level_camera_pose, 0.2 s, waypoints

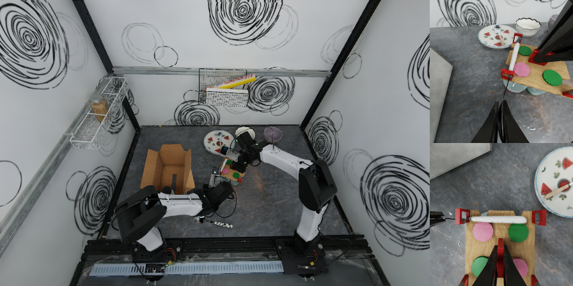R 108 778 492, -41 89 18, 39 -1 92, 9. L 21 796 411, 9 56 82, 99 -2 -10, 7. Camera 884, 2 77 64, 100 -2 0
R527694373459589518539499592009 L505699353509556582599498490007

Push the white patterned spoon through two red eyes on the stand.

R528695373461590518541499591000 L506698353510555583599497490000
